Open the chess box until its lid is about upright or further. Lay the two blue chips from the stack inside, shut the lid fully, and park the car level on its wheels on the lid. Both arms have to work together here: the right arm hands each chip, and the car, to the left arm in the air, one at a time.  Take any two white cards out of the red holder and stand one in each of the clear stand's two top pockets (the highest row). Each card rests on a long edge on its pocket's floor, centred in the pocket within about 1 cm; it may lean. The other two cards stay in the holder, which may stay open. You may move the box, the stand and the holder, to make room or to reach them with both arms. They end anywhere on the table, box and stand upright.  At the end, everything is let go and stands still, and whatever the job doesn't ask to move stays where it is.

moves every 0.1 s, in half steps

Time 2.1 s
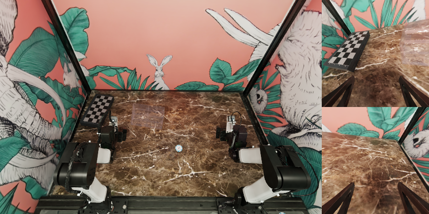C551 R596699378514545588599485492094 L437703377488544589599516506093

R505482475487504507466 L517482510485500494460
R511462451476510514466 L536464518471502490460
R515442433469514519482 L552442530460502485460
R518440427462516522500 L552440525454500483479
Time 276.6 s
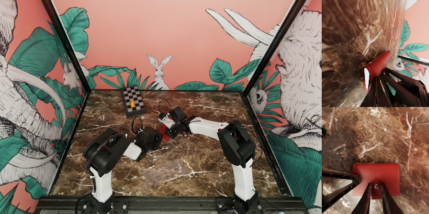C551 R511711376462586533563498577021 L504714370550557566528418550000

R493496512 L501506494
R491496511 L501506494
R491496511 L501504494
R492496509 L501506494
R493496512 L500506496
R493496512 L502506497
R493496512 L502504497
R492496509 L502504497
R492496509 L502504497
R496498507502500501500 L489530482487502507500
R501500503 L477554468477502512500
R502502501500500500500 L471562463473502515500
L460586450464500523500
L450610435454500529500
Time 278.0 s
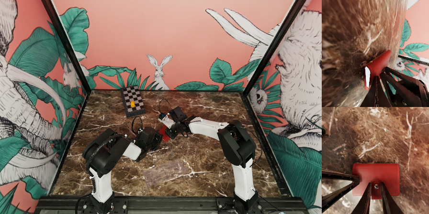C551 R511711376462586533563498577021 L504714369550557565529418550000

L445618430451500530500
L447618431453500531500
L447616431454500529500
R490480510506500506500 L448614434454500529500
R479460520512500511500 L448614434454500529500
R471438532519498515500 L448614434454500529500
R461418540525498521500 L447616431454500529500
R453398551531498527500 L447616431454500529500
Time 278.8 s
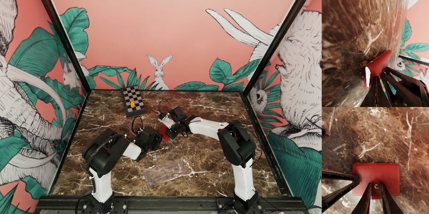C551 R511711376462586533563498577021 L504714369549558565529419551000

R444378563537498532500 L449614432454500529500
R447378562535498531500 L448614434454500529500
R447380562535498531500 L448614434454500529500
R448380560535498531500 L447616431454500529500
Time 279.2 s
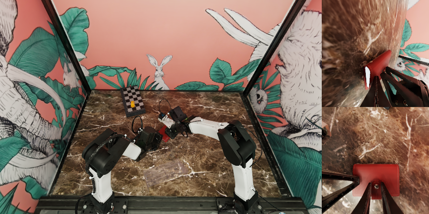C551 R511711376462586534563498578021 L504714369549558565529419551000

R446382559533498530500 L447616431454500529500
R447382557533500530500 L449616432454500529500
R450390557533500530500 L451616433454502529500
R452398556533500528500 L452618431454502529500
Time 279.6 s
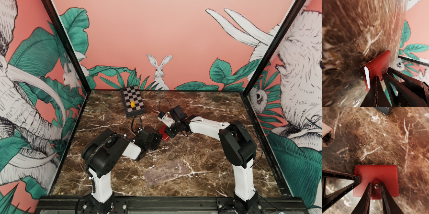C551 R510709377461585534562497578021 L504713370549558565528419551000

R454398557533500528500 L451620429453502531500
R454398557533500528500 L451620429453502531500
R454398557530500528500 L451620429453502531500
R452398556532500529500 L451622429453502531500
R452398556533500528500 L451622429453502531500
R451398555532500529500 L449622428453502531500
R452398556530500528500 L449622428453502531500
R452398556532500529500 L451620429453502531500
R452398556533500528500 L451620429454502529500
R451398555533500528500 L451620429453502531500
R452398556532500529500 L451620429453502531500
R454398557530500528500 L453618430454502529500
R500500500500500500500 L500500500500500500500
R500500500
L497504498
R498496503 L496506500
